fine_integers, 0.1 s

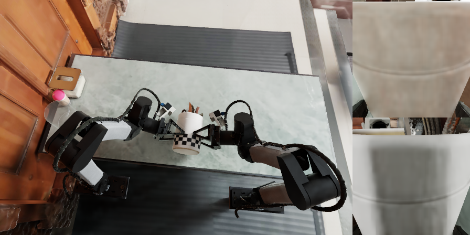R 210 -60 92, 1 96 -28, -1 -28 -96, 92. L 213 22 91, -15 -95 -27, -4 -27 96, 92. Camera -33 17 897, 37 2 -93, 9 -100 1
21042,-5962,9203,-18588,171,-53,9239,21337,2186,9124,18389,-1493,-1122,9239

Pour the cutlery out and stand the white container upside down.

22348,-4875,10667,-17977,571,1468,8956,22625,1629,10786,18015,-636,-2580,8990
